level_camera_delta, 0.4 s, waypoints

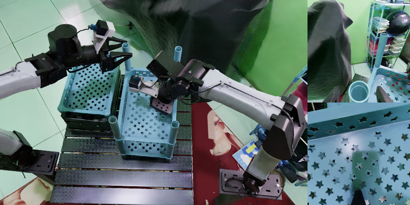R 1 759 405, -42 90 11, 27 1 96, 0. L -83 639 535, 92 18 34, 35 0 -94, 51. Camera 950, 0 88 48, 100 -1 0

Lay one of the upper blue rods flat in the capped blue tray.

R517522489496500494500 L497499500500501500458
